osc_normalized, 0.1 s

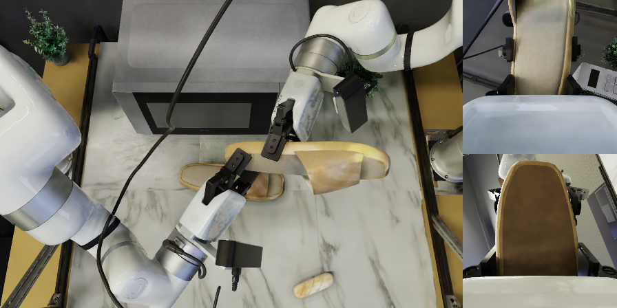R -118 -26 341, -91 39 -16, 3 -34 -94, 75. L -109 21 327, 78 -58 24, 4 -34 -94, 63. Camera -321 50 972, 33 0 -94, 0 -100 0

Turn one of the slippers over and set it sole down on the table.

[0.000, 0.000, 0.000, 0.000, 0.000, 0.000, -0.10, 0.000, 0.000, 0.000, 0.000, 0.000, 0.000, 0.20]
